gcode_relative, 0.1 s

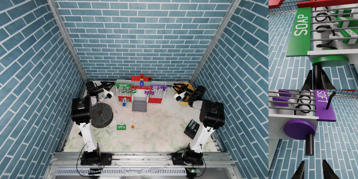R 486 -280 213, 58 81 4, -8 2 100, 32. L 514 229 205, 49 -87 3, 6 0 -100, 16. Camera -126 60 893, 64 -1 -77, 0 -100 1

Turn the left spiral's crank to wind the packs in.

T1 G91 G1 X0.0 Y-0.1 Z-0.5
T2 G91 G1 X0.0 Y0.0 Z0.0 A0.0 B0.0 C0.0 S11.7
